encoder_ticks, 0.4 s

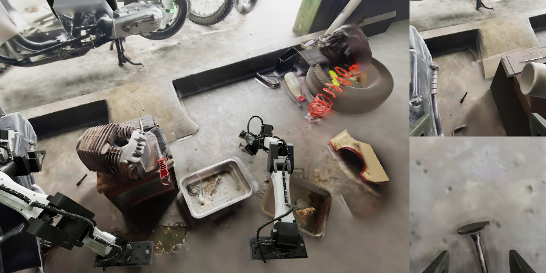R joints -8 179 132 -20 -31 -59, 587 -282 -323, 40 47 -79, 83 -56 9, 59. L joints 65 91 94 -61 48 48, 269 566 189, 83 0 -56, 2 -100 3, 94. Camera -143 -3 865, 56 -3 -83, -4 -100 0
1962,4079,3550,1818,1695,1375,59,2786,3079,3117,1354,2599,2594,94

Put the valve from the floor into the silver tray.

1965,4097,3573,1800,1708,1388,58,2786,3079,3117,1354,2599,2594,94
